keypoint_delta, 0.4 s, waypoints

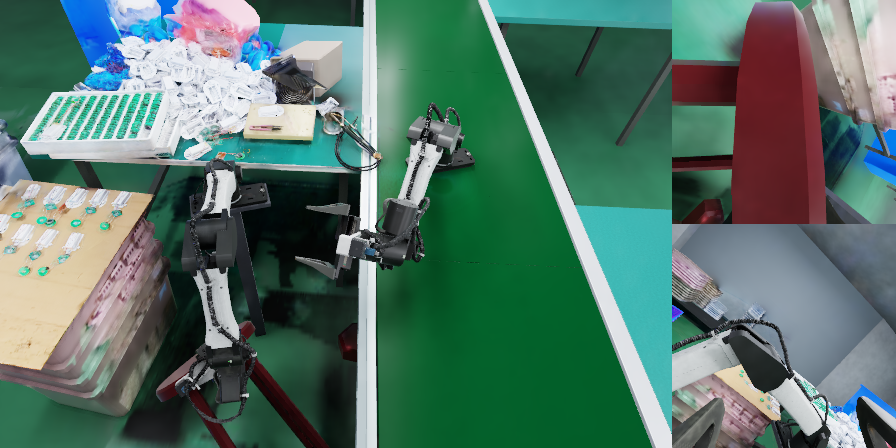R -44 636 532, -96 -28 0, 20 -68 70, 94. L -306 1078 471, -53 81 25, -58 -56 59, 30. Camera 867, 1 75 66, 100 -2 0

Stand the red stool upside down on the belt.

R500500500500499500500499500 L473463526494481510456454549
